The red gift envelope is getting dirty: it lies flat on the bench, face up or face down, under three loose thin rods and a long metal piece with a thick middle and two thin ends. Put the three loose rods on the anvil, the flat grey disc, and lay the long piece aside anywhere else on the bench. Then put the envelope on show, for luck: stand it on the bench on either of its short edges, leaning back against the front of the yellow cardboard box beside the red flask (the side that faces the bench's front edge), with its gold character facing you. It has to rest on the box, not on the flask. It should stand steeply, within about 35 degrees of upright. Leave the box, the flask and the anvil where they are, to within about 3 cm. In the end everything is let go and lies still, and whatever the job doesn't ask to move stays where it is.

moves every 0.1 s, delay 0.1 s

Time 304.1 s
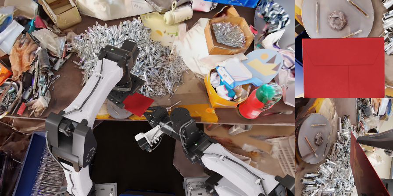C567 R497674310427538556469408523028 L482680322510599492562500579083

R500495504501502501492
R500499501500501500492
R501501500499500500492
R501503500499500499492
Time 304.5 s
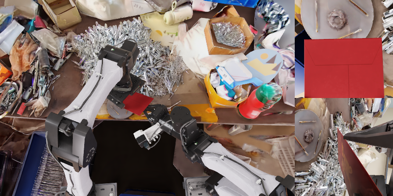C567 R496672311427536558471407521016 L482680322510599492562500579083

R501504498499500499493
R501506497498499499495
R501507497498499498495
R501508496498499498495
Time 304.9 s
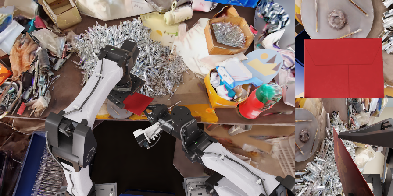C567 R496671312427534559472406520004 L482680322510599492562500579083

R501508496498499498500
R501508496497499498500
R501508497498499498500
R501508497498499498500
R501508497498499498500
R502508497498500498500
R501507497
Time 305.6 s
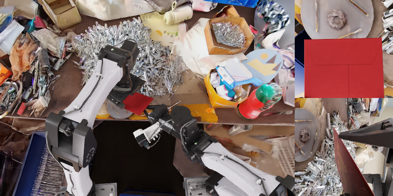C567 R496671312427535559472406521000 L482680322510599492562500579083

R501506498
R502505499
R502504499
R501503499
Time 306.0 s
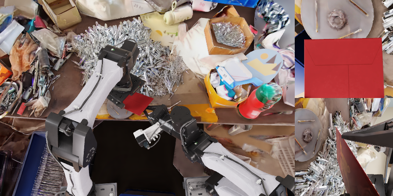C567 R497672312427536558471407522000 L482680322510599492562500579083

R501503499
R501503499
R501502499
hold
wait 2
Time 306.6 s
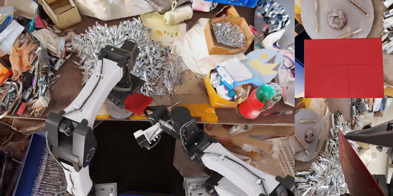C567 R497673311427537558471407522000 L482680322510599492562500579083

L492503506
L483506512501501501500
L478508517503502502500
L474507521506502503500
L480506519511503508500
L485507517514503513500
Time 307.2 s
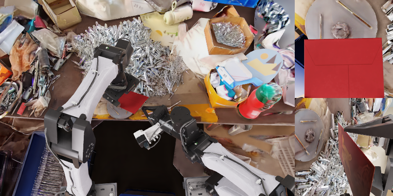C567 R497673311427537558471407522000 L476684325508599491562502579083

L490504515515502514500
L494495516516502512500
R500500500500500500540 L497488516515501508500
R500500500500500500540 L497484515514500505500
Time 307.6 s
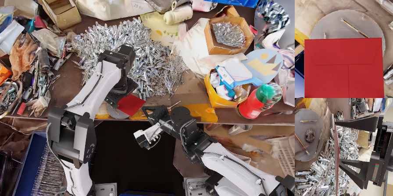C567 R497673311427537558471407522009 L473689326497600495564506577083

R500500500500500500531 L497482513512499503500
R500500500500500500509 L498481511511499502500
R500500500500500500505 L498481510510499501500
L499481510510499501500
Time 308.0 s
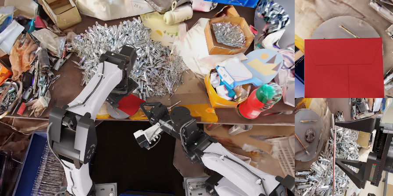C567 R497673311427537558471407522047 L473689327494600498564505577083

L500483508509499500500
L500489506506499500500
L500496503
L500502501
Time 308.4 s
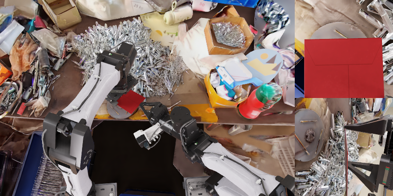C567 R497673311427537558471407522048 L473684329494600506563499577083

L500503500
L500503500
L500503499
L500503499
L500503499
L500503499
L500503500
L500502500
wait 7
L508498494
L515495489
L522491483500500501500
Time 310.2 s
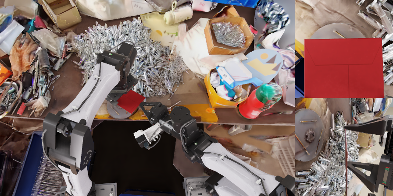C567 R497673311427537558471407522048 L474685329494600506564499577083

L524488479
L518486479
L510484480
L501484485500497502500
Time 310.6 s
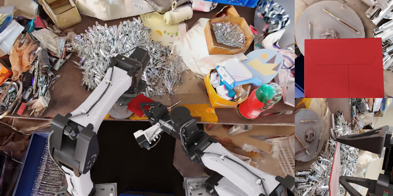C567 R497673311427537558471407522048 L483685325494600506565499576083

L497484488501497501500
L495484491
L494484491
R500500500500500500495 L494485491
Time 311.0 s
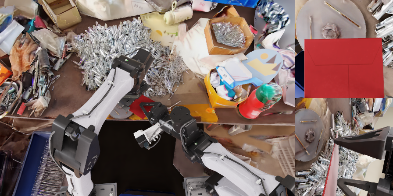C567 R497673311427537558471407522048 L483684324494600506564499577083

R500500500500500500495 L494486491
R500500500500500500492 L495488492
R500500500500500500492 L496494493
R500499500500500500492 L497500495
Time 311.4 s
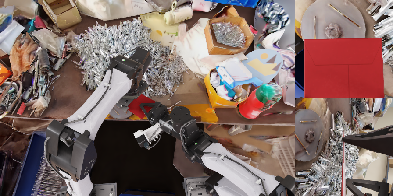C567 R497673311427537558471407522040 L482680323494599508563497577083

R500500500500500500492 L499503497
R500500500500500500492 L500502499
R500499500500500500492
R500499500500500500492
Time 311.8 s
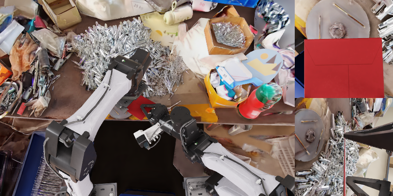C567 R497673311427537558471407523028 L482680322493600507563499577083

R500499500500500500492
R500499500500500500492
R500498500501500501492
R499498500501500501492
